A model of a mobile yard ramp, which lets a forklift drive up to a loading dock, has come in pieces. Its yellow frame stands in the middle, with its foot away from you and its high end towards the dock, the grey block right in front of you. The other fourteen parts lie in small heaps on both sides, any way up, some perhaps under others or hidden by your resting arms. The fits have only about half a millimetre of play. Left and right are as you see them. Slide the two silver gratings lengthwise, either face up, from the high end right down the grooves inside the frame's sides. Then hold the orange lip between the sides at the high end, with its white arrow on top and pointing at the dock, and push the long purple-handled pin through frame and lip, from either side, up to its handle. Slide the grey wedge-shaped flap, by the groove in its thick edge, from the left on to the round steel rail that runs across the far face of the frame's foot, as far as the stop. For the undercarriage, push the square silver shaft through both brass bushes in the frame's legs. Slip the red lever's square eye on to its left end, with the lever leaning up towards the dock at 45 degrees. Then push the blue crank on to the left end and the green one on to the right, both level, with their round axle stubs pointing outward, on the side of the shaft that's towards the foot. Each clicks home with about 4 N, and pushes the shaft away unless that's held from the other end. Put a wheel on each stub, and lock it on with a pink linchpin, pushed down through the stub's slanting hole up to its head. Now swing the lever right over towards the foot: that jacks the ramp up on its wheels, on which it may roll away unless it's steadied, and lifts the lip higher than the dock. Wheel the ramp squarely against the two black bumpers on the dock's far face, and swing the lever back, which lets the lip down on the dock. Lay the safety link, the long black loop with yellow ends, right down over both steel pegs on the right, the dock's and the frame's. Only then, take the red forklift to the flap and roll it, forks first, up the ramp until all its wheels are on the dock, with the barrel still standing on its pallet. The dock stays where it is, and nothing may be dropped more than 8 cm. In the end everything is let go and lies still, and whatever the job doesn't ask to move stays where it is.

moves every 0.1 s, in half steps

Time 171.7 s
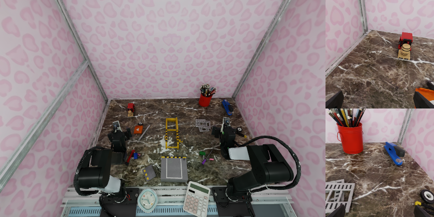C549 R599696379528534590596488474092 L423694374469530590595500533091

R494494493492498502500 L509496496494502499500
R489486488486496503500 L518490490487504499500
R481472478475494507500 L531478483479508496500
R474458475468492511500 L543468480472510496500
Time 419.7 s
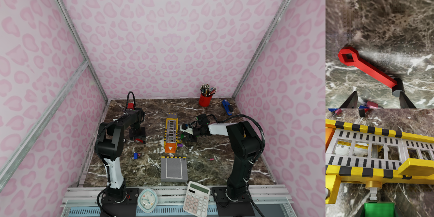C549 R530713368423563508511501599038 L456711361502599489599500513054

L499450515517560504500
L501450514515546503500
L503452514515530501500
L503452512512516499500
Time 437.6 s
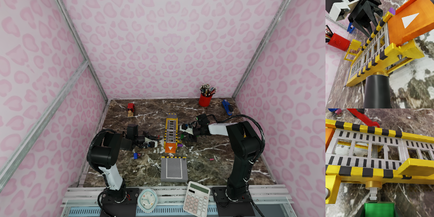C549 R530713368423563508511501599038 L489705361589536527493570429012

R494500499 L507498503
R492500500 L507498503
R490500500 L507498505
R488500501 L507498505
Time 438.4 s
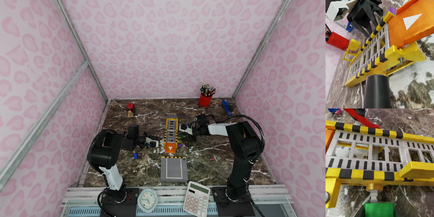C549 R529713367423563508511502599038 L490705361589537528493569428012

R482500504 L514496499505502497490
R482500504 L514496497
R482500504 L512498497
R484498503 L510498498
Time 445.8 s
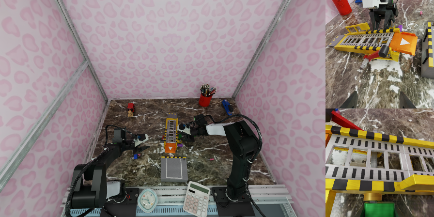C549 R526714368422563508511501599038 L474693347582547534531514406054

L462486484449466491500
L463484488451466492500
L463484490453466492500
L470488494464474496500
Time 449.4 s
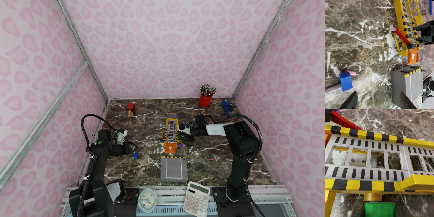C549 R526714368422563508511501599038 L454690337563568537574433496054

L485510487454456487500
L485512489456456487500
L487512488456454487500
L487514488456454487500
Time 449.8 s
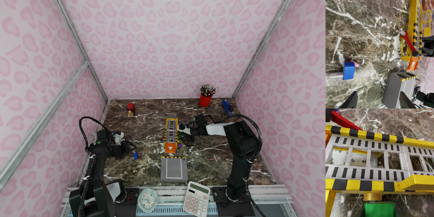C549 R526714368422563508511501599038 L452692336559572536569432523054

L489516488456454487500
L490516490456454487500
L492518490458454487500
L492520490457452489500
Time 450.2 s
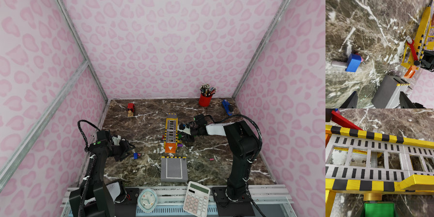C549 R526714368422563508511501599038 L451693335556575535558435548054

L492522490457452489500
L494524489457450489500
L494526489457450489500
L496530491456450487500
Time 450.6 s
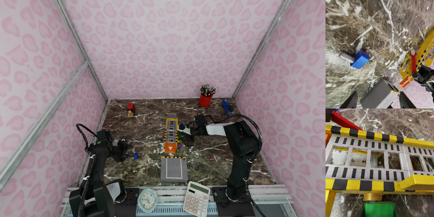C549 R526714368422563508511501599038 L449695335551579534542443570054

L498534490459450489500
L500538492459450489500
L502542491459450489500
L506548490457450489500
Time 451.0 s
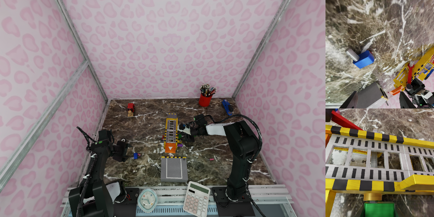C549 R526714368422563508511501599038 L448697335548582532522454586054

L506550490457452489500
L506542490465462491500
L504540491472466494500
L506538490474470495500
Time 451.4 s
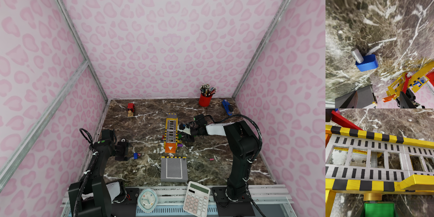C549 R526714368422563508511501599038 L449701336546584529506464593054

L508540490474470493500
L508536488476474495500
L508538488476476495500
L508536488478476494500
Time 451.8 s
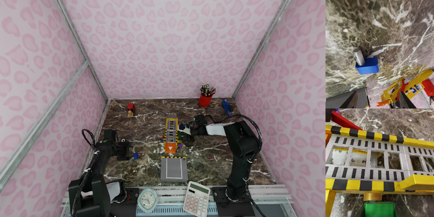C549 R526714368422563508511501599038 L449703336544585528495471596054

L507534486481482496500
L505528485483486498500
L504524483487492499500
L504524483487494499500
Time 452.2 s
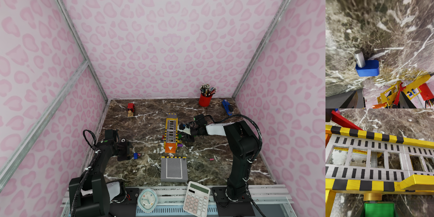C549 R526714368422563508511501599038 L449704337543586528490474596054

L506522482489496498500
L506522482489496498500
L505518485491498498500
L502512489494498499500
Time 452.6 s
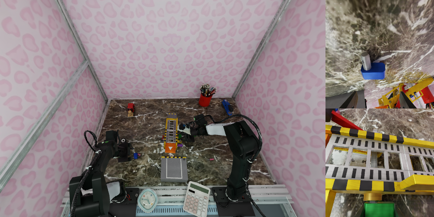C549 R526714368422563508511501599038 L450706335544586525488478597054

L501506496
hold
hold
hold
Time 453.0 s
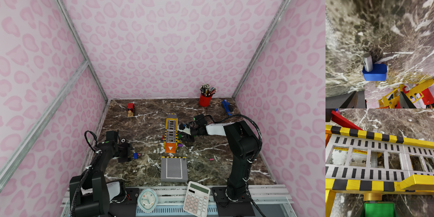C549 R526714368422563508511501599038 L450707335543587525488478597054

hold
L502508502502498500500
L503516503502496500500
L505526505502494500500
L506526511504494499500
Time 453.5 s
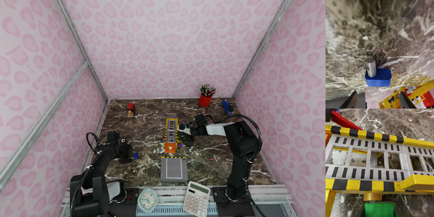C549 R526714368422563508511501599038 L451710334543587525486479597054

L503518514504496499500
L501514516506496499500
L501512516506498501500
L503514512
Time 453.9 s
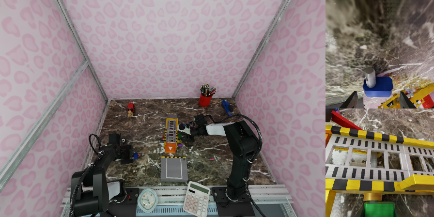C549 R526714368422563508511501599038 L452713335543586526485478596054

L502512510
L502510510
L502512510
L502510508
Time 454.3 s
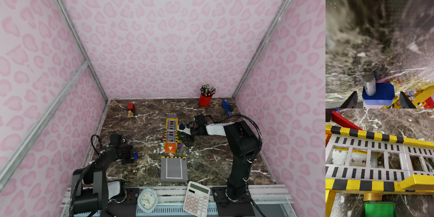C549 R526714368422563508511501599038 L452715335543586526485478596054

L500506508
L500500508
L499498506
L501498504
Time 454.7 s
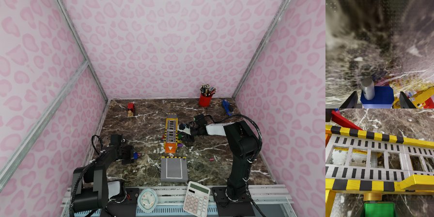C549 R526714368422563508511501599038 L452716336543586527485477596054

hold
hold
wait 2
L500500502500500500470
L500500500500500500470
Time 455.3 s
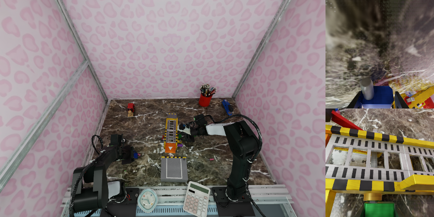C549 R526714368422563508511501599038 L452716336543586527485477596040

L500500500500500500483
L500500500500500500488
L500500500500500500488
L500500500500500500488
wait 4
L500494500
L500488500
L500478500
L500468500
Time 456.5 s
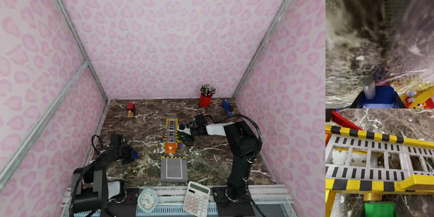C549 R526714368422563508511501599038 L452716335543586527485478596037

L499458504
L500452508
L499464506
L500476502
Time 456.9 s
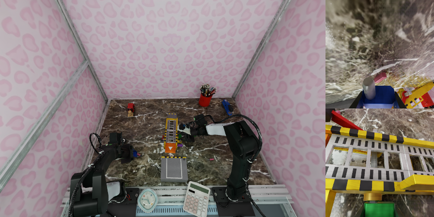C549 R526714368422563508511501599038 L452711336543586527485477596037

L500484500
L499486504
L499484506
L500484508
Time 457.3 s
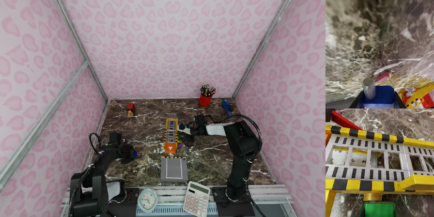C549 R526714368422563508511501599038 L452711335543586526485478596037

L500486508
L499490506
L500496502
L500498500
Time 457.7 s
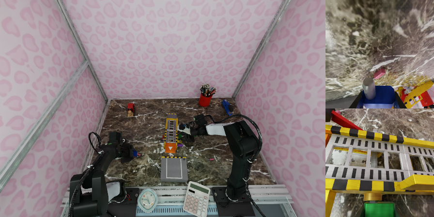C549 R526714368422563508511501599038 L452710336543586527485477596037

hold
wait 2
L499498504505504503490
L497496507510508506490
L496494509517516511490
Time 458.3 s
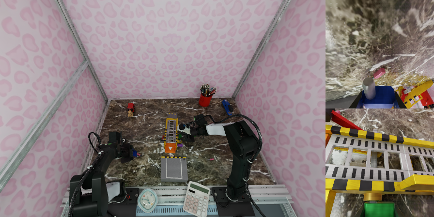C549 R526714368422563508511501599038 L452709336542586528486476596037

L495492513524524517490
L493494516531532522490
L494496518536536525490
L492500518537538527490
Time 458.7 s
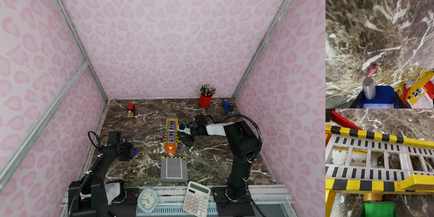C549 R526714368422563508511501599038 L452706338539585535501462592037

L491504514537538529490
L490510512535538529490
L490512512537538531490
L489510515539540530490
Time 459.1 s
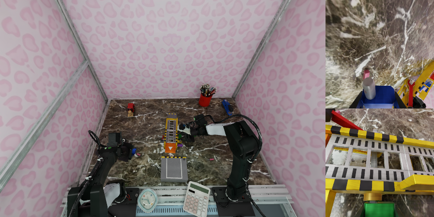C549 R526714368422563508511501599038 L451706340536583542521449583037

L489508517539540530490
L488506521539540530490
L488506521542538532490
L488506521544538531490
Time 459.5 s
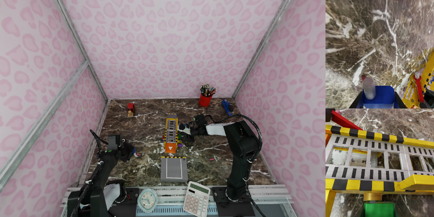C549 R526714368422563508511501599038 L450706341535580549542440568037

L487504523544538531490
L485502526544538531490
L489500527546540531490
L493500526545542529490
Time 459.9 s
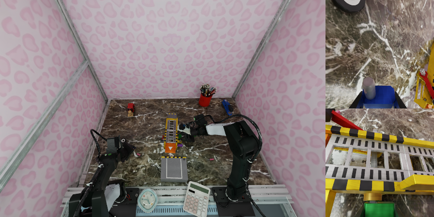C549 R526714368422563508511501599038 L448707343533576556560438550037

L495498526547542529490
L496494528547542529490
L497496525547544529490
L498496527547544529490
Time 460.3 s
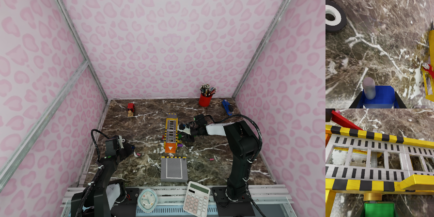C549 R526714368422563508511501599038 L447708346535570562575439527037

L499498525549544528490
L499496525550544530490
L501494524551546530490
L502490526551546530490
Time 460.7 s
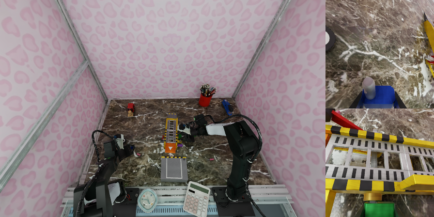C549 R526714368422563508511501599038 L446709348538564566584446504037

L501492524551546530490
L501492522553546529490
L503492522553546529490
L504490520553546529490
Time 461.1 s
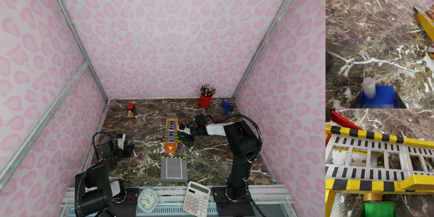C549 R526714368422563508511501599038 L445711350544558569588457480037

L504488520556546531490
L504490518556546531490
L503492516556546531490
L505494515553546529490
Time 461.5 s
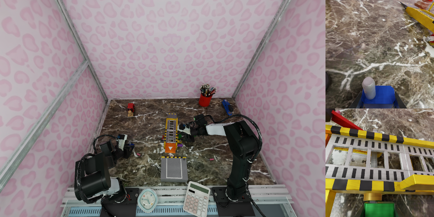C549 R526714368422563508511501599038 L444713352550552569586472458037

L505494515553544527490
L504494518548536522490
L502492518541528520490
L503490516536522515490
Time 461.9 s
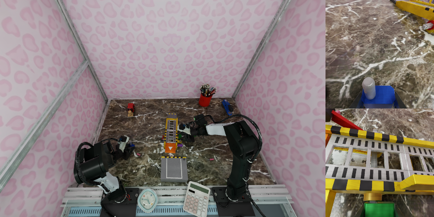C549 R526714368422563508511501599038 L444716353556548568581485444037

L503488514531518512490
L502492510526514507490
L502496508522510506490
L501500506517508504490
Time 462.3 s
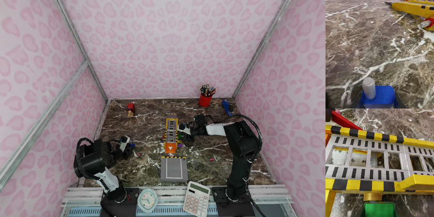C549 R526714368422563508511501599038 L444716355558544569579492439037

L501500504513506503490
L500500500511504502490
L500500498509504502490
L502498498507504503490
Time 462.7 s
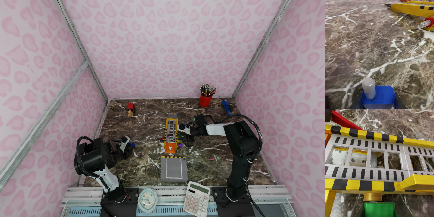C549 R526714368422563508511501599038 L444716355558543569578494438037

L502498498506502501490
L502498498506502501490
L502498498506502501490
L503498495
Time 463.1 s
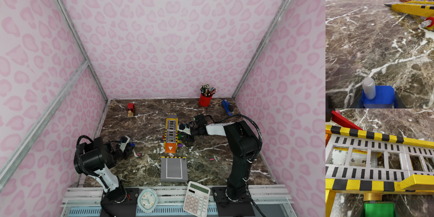C549 R526714368422563508511501599038 L444716356558542570578496438037

L505498495504504499515
L505498495502504500515
L505500495500502498512
L503502495
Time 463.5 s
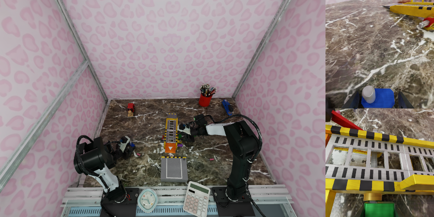C549 R526714368422563508511501599038 L444716355559541570577497437051

L503502495
hold
L498498498
L497494497
L494488493
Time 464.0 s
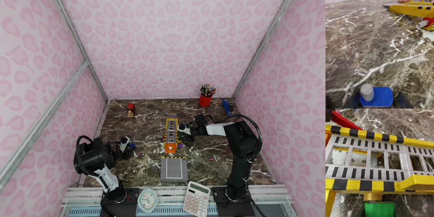C549 R526714368422563508511501599038 L444716355559541570577496437051

L492480492
L491470486
L490464484496502501500
L494450483489502506500
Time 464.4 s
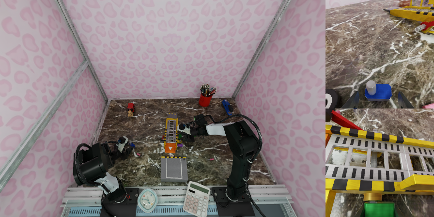C549 R526714368422563508511501599038 L442710353558541571578499437051

L499438486482504510500
L502430489471502517500
L504436489456500522500
L509456484442496527500
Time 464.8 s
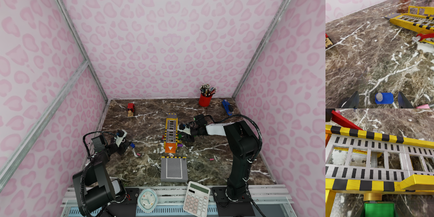C549 R526714368422563508511501599038 L442695355555548568576504435051

L507468478437494532500
L504486472434490535509
L496490474435490539509
L493496475438488542505
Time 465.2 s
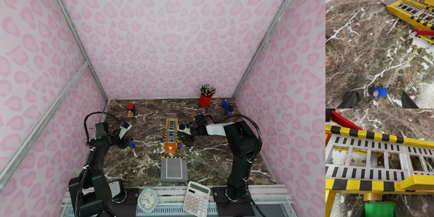C549 R526714368422563508511501599038 L445687356547570553574501433059

L487502478440488544500
L485512477440488546500
L483514477442488545500
L481520478445488547500
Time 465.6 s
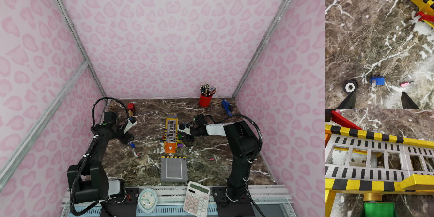C549 R526714368422563508511501599038 L446688356533588534574498433059

L479522478447488548500
L477528480449488550500
L478532482450490552500
L476540483452490551500
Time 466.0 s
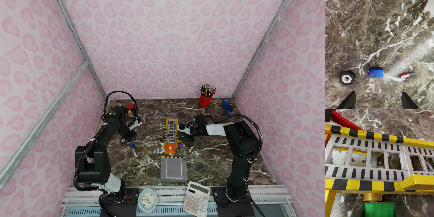C549 R526714368422563508511501599038 L447693357516598512575496434059

L476546483452492553500
L474546483459492548500
L474538483466494542500
L474526483475494536500
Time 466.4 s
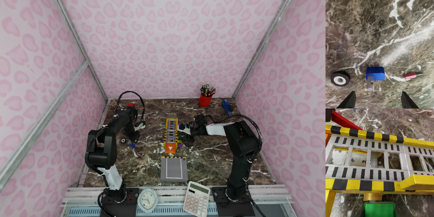C549 R526714368422563508511501599038 L447703357499600493576496435059

L477516487480496531500
L479504488487496525500
L481502488489498523500
L481500488488498521500
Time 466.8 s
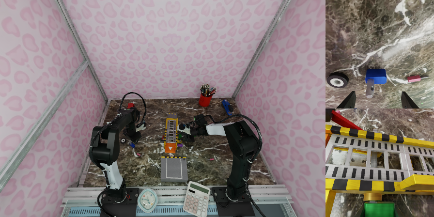C549 R526714368422563508511501599038 L447706357494599488577497436059

L483504489486498521500
L483506489486498521500
L483506487486500521500
L483500487488500519500
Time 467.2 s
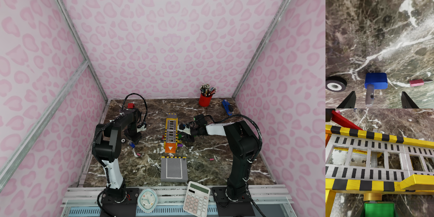C549 R526714368422563508511501599038 L447709357491598485577497436059

L483494487490500519500
L483490487491500516500
L485488487493500516500
L485488487493500516500
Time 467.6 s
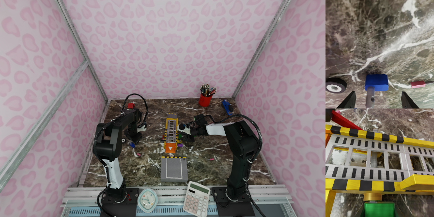C549 R526714368422563508511501599038 L447709357490598484577498436059

L485488487493500516500
L487488486492500512500
L487492488494500510500
L492496490495500505500
